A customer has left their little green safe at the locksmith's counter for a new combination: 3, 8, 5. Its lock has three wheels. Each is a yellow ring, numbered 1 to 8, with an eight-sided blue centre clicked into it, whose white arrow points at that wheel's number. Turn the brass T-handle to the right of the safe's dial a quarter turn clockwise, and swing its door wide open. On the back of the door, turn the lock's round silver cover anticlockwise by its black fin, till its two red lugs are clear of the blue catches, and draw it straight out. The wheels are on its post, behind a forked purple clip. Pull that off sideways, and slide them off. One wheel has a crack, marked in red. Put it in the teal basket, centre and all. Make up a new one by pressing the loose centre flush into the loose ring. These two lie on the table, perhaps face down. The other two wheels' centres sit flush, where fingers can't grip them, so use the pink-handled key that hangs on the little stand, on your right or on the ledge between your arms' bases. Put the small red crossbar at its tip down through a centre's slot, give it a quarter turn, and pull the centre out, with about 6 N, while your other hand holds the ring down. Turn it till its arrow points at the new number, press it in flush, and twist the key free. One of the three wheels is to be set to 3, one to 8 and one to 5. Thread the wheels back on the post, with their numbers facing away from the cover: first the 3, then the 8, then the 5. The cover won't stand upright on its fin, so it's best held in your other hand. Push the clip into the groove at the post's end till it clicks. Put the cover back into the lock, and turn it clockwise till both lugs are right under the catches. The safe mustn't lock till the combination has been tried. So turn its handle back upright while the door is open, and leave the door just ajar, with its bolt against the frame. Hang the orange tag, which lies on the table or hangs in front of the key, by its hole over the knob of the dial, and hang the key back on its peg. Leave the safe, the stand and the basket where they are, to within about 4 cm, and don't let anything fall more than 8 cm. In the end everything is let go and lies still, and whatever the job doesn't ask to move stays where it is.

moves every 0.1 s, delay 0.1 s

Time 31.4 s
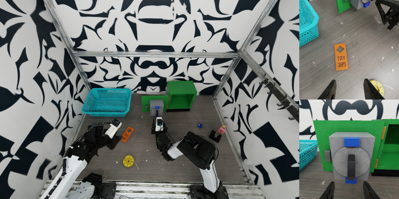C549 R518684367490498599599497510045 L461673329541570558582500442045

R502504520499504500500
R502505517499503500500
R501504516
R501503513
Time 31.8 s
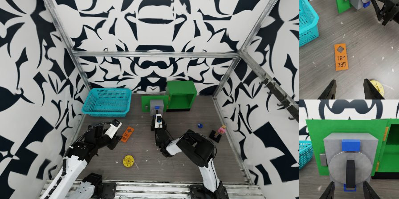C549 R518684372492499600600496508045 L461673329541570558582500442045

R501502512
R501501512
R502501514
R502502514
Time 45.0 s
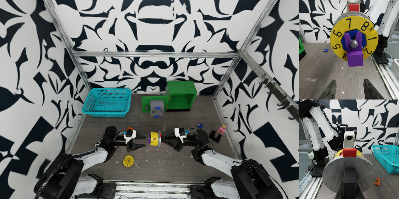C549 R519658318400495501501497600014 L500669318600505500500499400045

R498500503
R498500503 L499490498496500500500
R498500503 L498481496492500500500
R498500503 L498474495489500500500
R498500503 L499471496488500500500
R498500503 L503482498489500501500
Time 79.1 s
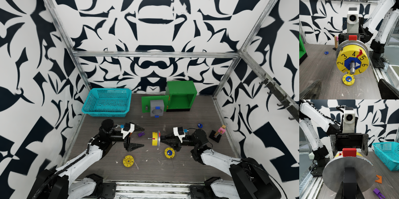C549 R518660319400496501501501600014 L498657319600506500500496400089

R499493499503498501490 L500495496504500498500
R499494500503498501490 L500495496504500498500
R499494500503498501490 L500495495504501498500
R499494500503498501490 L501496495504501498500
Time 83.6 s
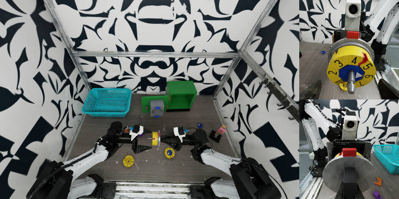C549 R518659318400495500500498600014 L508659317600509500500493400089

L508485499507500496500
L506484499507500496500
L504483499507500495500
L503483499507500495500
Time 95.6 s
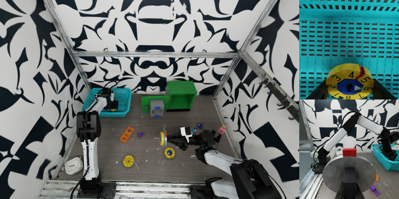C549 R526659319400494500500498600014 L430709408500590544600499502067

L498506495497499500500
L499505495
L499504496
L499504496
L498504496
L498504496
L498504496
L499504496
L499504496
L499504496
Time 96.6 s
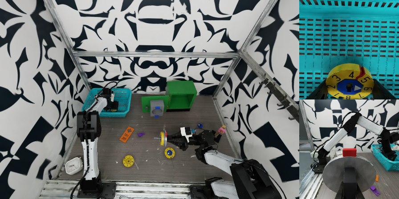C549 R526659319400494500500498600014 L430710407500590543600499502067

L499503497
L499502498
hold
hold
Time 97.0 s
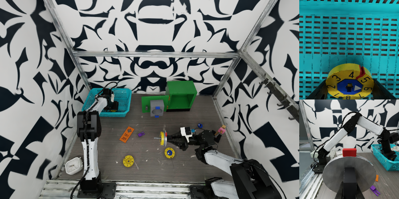C549 R526659319400494500500498600014 L430711407500591542600499503067

R485499500 L499500499499499501520
R469498499 L499500499499499501520
R473498501 L499484495500499501512
R485495508502503500490 L499466493
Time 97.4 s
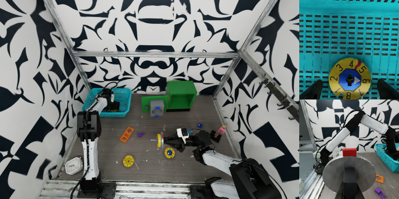C549 R519660315400495495495501600014 L430711406499591541600500503086

R498493513503505501490 L500450490
R500492511504504501490 L500433490
R500490508504503501490 L500419492505500500500
R500490507504502501490 L500415491505500500500
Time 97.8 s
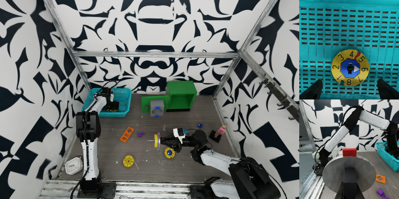C549 R518661317400496499498503600014 L430702403499592538600500503086

R500489506505502502490 L500422485504500500500
R500487505506501502490 L501431477
R500487505506501502490 L503442462506506500500
R500487504506501502490 L504447454512512499500
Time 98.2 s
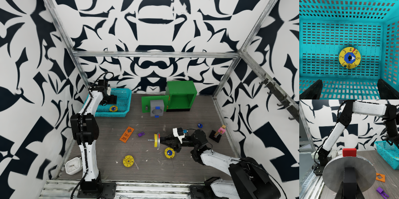C549 R518662317400497499499504600014 L430684400499591541600500503086

R500487504506501502490 L507452442520519498500
R500487504506500502490 L507451446529524497500
R500486504507500502490 L514455453534527496500
R500486504507500503490 L522457461535530495500
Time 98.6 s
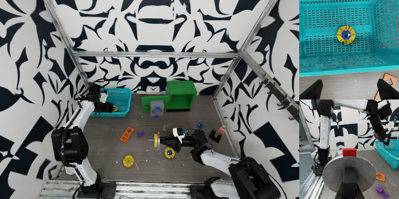C549 R518662318400497500500504600014 L430677374510585551599496488086

R500486503506500503490 L535460467533533491500
R500487503506500503490 L542463467529535487500
R500487503506500502490 L550466466525536485500
R500488503506500502490 L555469464523537483500
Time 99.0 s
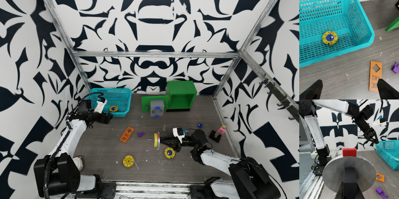C549 R518661318400497500500503600014 L439670361534570563591491460086

R500488503506500502490 L560471462522538482505
R500487503506500502490 L560471459522538482505
R500487503506500502490 L561471457522538481500
R500487503506500502490 L561470455522537481500
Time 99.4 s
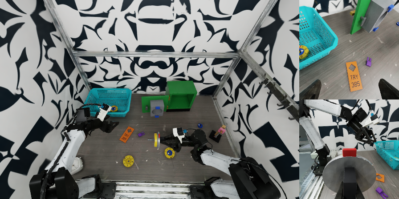C549 R518662318400497500500503600014 L454667349564553556572483433091

R500487503506500502490 L562470453522538480500
R500487503506500502490 L561471451522537480500
R501488502505500502490 L558471450522537480500
R501490501504500502490 L556471449522536479500
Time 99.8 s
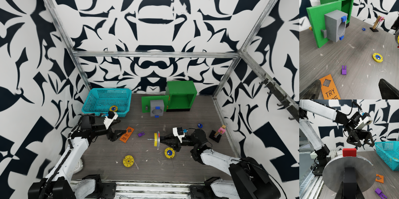C549 R518661318400497500500502600014 L471664335588533535543482411091

R501491501504500502490 L553470451522536479500
R501491501504500502490 L550470452521535479500
R501491501504500502490 L544472463517527483500
R501491501504500502490 L539475473514518487500
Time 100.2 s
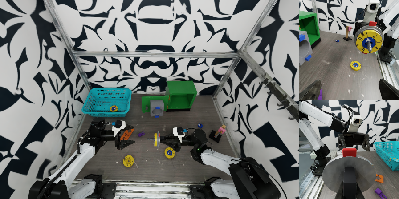C549 R518661318400497500500502600014 L487660322599513508509490401091

R501491501504500502490 L533480485511510491500
R501491501504500502490 L530484493508505494500
R501492501504500501490 L518487499507500496500
R501494500 L508490501506498497500
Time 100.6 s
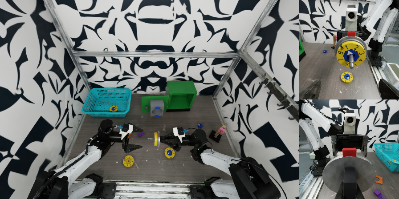C549 R518659318400495500500500600014 L498658317600507498498494400091

R501496500 L501491501505498498500
R500497499 L500493499504499498500
R500498499 L500495497504500499500
L500495497504500499500
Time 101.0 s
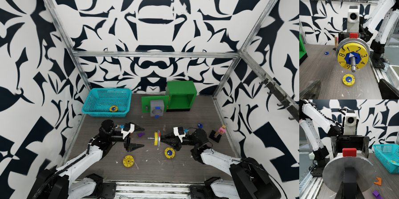C549 R518659319400495500500499600014 L498657319600506500501496400091

L500495497504501499500
L500495496504501499500
L500495496504501499500
L500495496504501499500
L500495496503501499500
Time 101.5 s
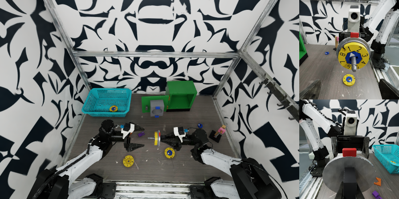C549 R518658319400495500500498600014 L498657319600506501501496400091

L500495496503501499500
L500495496503501499500
L500495496503501499500
L500495496504501499500
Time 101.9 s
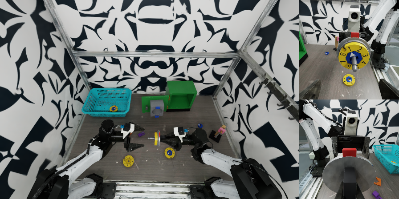C549 R518658318400495500500498600014 L498657319600506501501496400091

L500496496503501499500
L500496496503501499500
L500496497503501499500
L500496496503501499500
L500496496503501499500
L500496497503501499500
L500496496503501499500
L500496496503501499500
L500496496503501499500
L500496497503501499500
L500496496503501499500
L500496497
L500497497
L500498497
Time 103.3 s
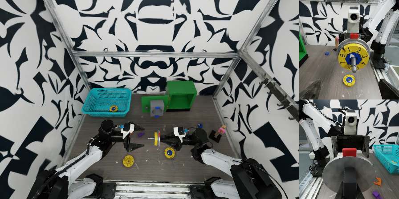C549 R518658318400495500500498600014 L498656319600505501501497400091

L500498497
L506497497
L512497496
L517496497
L518496500
L518496503
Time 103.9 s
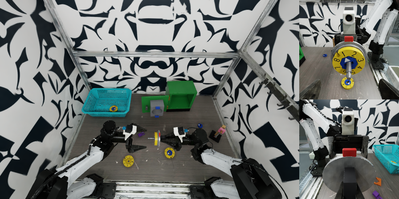C549 R518658318400495500500498600014 L502656316600505498498498400091

L518495504
L512493506501497499500
L507491507502497498500
L506491508502497498500
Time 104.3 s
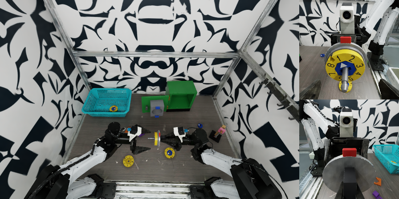C549 R518658318400495500500498600014 L506657315600506498499497400091

L508492506502498498500
L511493505
L511492505
L511491506503499498500
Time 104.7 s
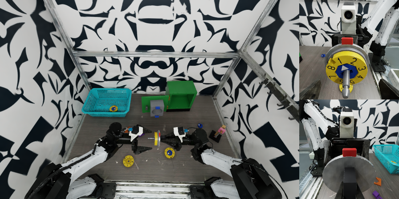C549 R518658318400495500500498600014 L509657315600506499499496400091

L511491506503499498500
L508491506503499498500
L508491505
L509491505
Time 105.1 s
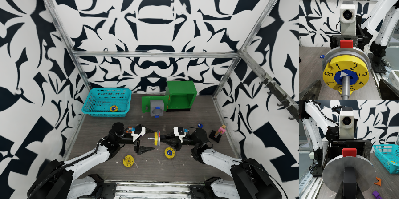C549 R518658318400495500500498600014 L511657315600506498499497400091

L508491505
L506492505
L503492505
L503492505
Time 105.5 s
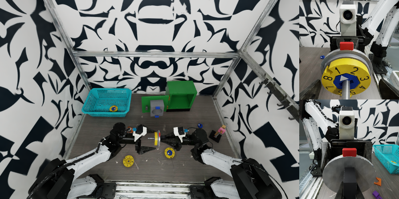C549 R518658318400495500500498600014 L512657315600506499499497400091

L503492504
L503492504
L503492504
L502492504
L502492504
L502492504
L502492504
L502492504
L502493503
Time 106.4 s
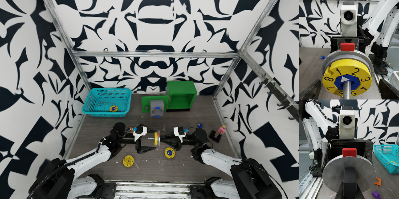C549 R518658318400495500500498600014 L513656316600505499499498400091

L501495502
L501498501
hold
hold
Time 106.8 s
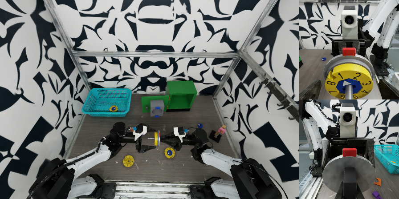C549 R518658318400495500500498600014 L513655316600505499499499400091

L501499501500500500472
L501499501500500500472
L501500500500500500484
L500500500499500500495
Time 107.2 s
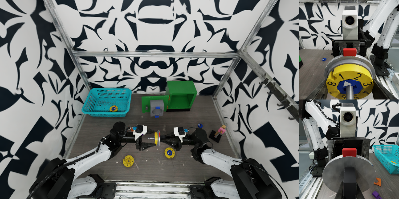C549 R518658318400495500500498600014 L513655317600505499499499400068

L500500500499500500495
L500500500500500500495
L500500500500500500505
hold
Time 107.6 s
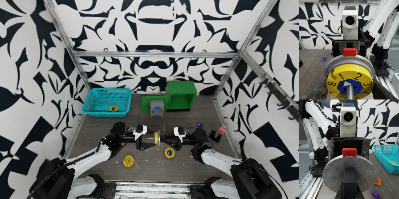C549 R518658318400495500500498600014 L513655317600505499499499400068

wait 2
R519502501 L482499499
R537503501 L463498499
R534503500 L466498498
R519505492498498500490 L479503490499503501500
R504507488496495500490 L495508485498506502500
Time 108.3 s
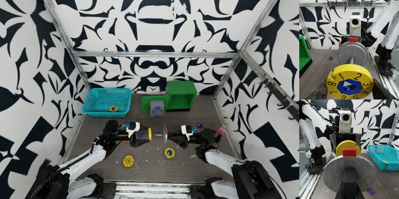C549 R528657321400494503504494600014 L504652320600503505505501400068

R501509490495496499490 L497511488497505502500
R500510494495498499490 L497510490498504502500
R500512496494499498490 L497509491499503502500
R500512497494499498490 L498509492499503502500
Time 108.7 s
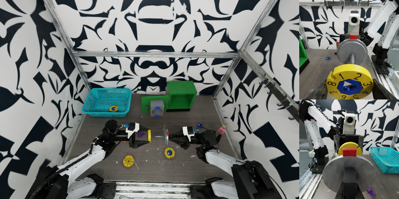C549 R528656320400493500501492600014 L504653319600504502502499400068

R500512497493499498490 L497508492
R500512497493500498490 L497507492
R500512498493500499490 L498506492
R500512498493500499490 L498506493
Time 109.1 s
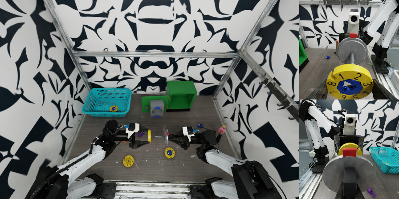C549 R528656319400494500500492600014 L504653319600504502502499400068

R500511498494500499490 L497506493
R500513498493500498490 L497505493
R500514498493500498490 L498505493
R500514498493500498490 L498505493
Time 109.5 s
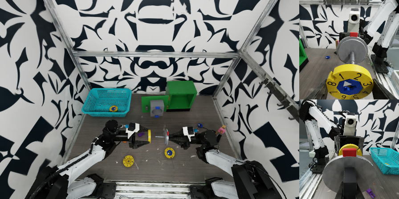C549 R528655319400493500500492600014 L504653318600504502502499400068

R500513498493500498490 L498505493
R500513498493500498490 L498505493
R500514498493500498490 L497505493
R500513498493500498490 L498505493
R500513498493500498490 L498505493
R500513498493500498490 L498505493
R500513498493500498490 L498505493
R500513498493500498490 L497505493
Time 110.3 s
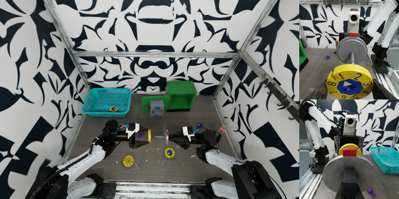C549 R528656319400494500500493600014 L504653318600504502502499400068

R500511498494500499490 L498505494
R500510498495500499490 L498504495
R500509498496500499490 L498503496
R500509499496500499490 L498503497
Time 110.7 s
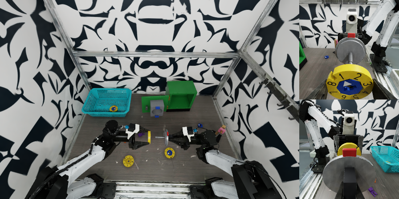C549 R528657319400494500500494600014 L504654318600505500500499400068

R500508499496500499490 L498503497
R500509499496500499490 L498503497
R520511508495513496490 L493512501499499507500
R540513517493526494490 L488520505499498515500
R557514525492537492490 L498535513499497527500
R561519530490541491490 L511544520499496536500
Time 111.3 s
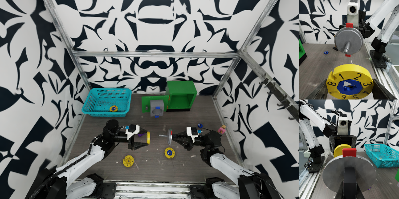C549 R538654322402496520520491598014 L503657319599515502502499400068

R560530533485542491490 L520558523498494544500
R560538534482543492490 L520573521496492549500
R555543535482542492490 L515575522496491552500
R550545536482541492490 L512571526498490552500
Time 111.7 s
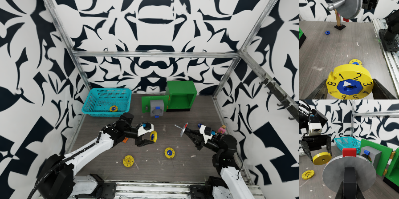C549 R558656331421504561560493580014 L513673325584553503504499400067

R541551538477537489490 L511566528500490551500
R536554540472535487490 L509564528501490551500
R529557543469533485490 L506563526500490552500
R524556545469532484490 L504560525500490552500
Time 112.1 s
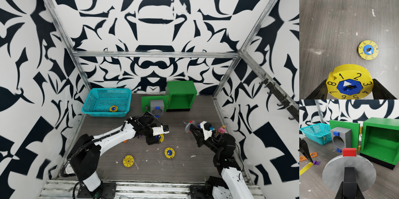C549 R568671342447529579583503555014 L523691333551586508509504400067

R523555544471533483490 L496555519496491546500
R524552543472534483490 L488551512492493540500
R524545537478530486490 L480543504489494532500
R522540531484526488490 L480537499488495526500
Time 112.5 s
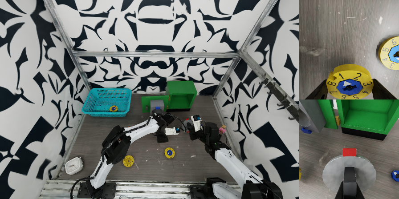C549 R571690354475563574595502531014 L529707340516598507510505401068

R518537518492518493490 L479529494491496519500
R511535510497511496490 L482523494494497513500
R506527507501506499490 L483515493496497510500
R502524506503504500490 L487511496497497507500
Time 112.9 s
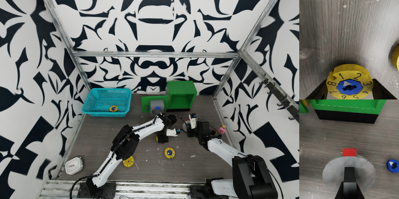C549 R576702357489571570598498517014 L527712340506600502511501401068

R500520505503502501490 L488511496497497507500
R499516505504501501490 L488510496497498507500
R499509504504501501490 L489511496497498506500
R499505503503501501490 L489511497497498506500
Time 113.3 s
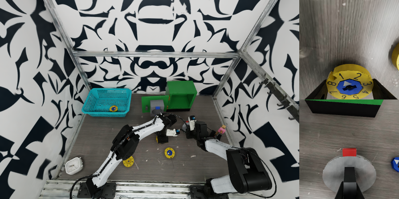C549 R576707358490570571599497516014 L527712340506600502511501401068

R500504501 L489511497497498506500
R499505500 L489510497498498506500
R499505499 L490510496498498506500
R500506499 L490511496497498506500
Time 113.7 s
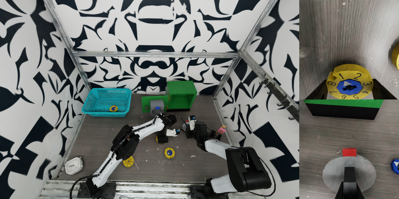C549 R576707358490569572599497516014 L527712340506600501511501401068

R499506499 L489510497497498506500
R499506499 L489510497497498506500
R500506498 L490510496498498506500
R500506498 L490510496498498506500
R499506498 L490511497498498506500
R499506498 L489511497497498506500
R499506498 L489511497497498506500
R500506498 L489510497498498506500
R499506498 L490510497498498506500
R499506499 L490510497498498506500
R499505499 L489510497497498506500
R500504499 L490510497497498506500
